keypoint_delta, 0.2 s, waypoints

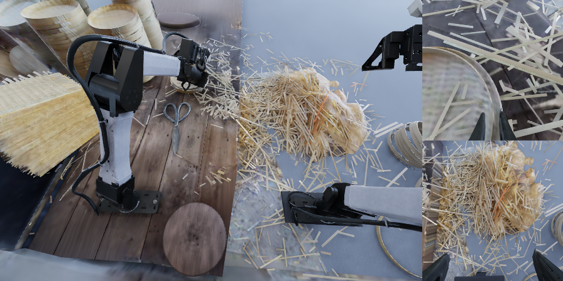R 395 252 323, 4 86 50, 100 -1 -6, 92. L -53 533 613, 33 75 57, 86 1 -52, 14. Camera 573, -3 88 48, 100 3 0

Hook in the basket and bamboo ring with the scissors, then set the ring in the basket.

R500500500500499500500500500 L501470500505499498497498503
